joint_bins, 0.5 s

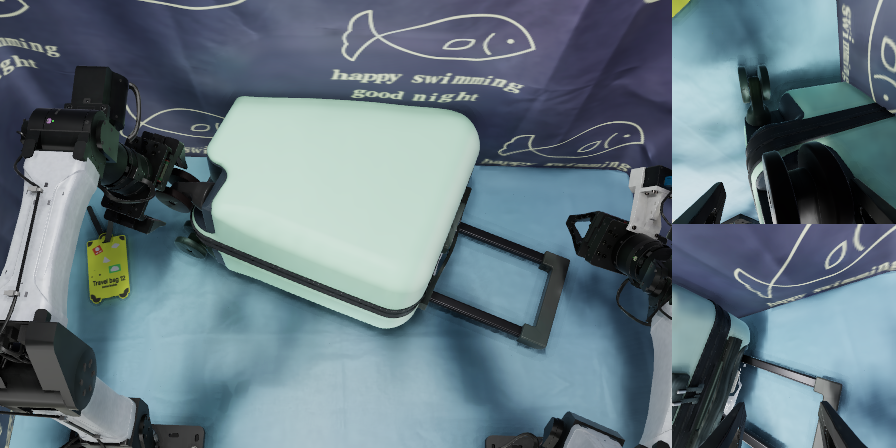R joints -22 66 51 -39 -31 2, 307 -339 183, 67 30 -68, -7 -89 -45, 53. L joints 0 94 92 -77 16 -72, 331 261 208, 19 -27 -94, 91 -32 27, 84. Camera -79 10 1061, 40 1 -92, 3 -100 0

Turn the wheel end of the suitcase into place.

128 128 128 128 128 128 139 126 128 119 138 128 127 139
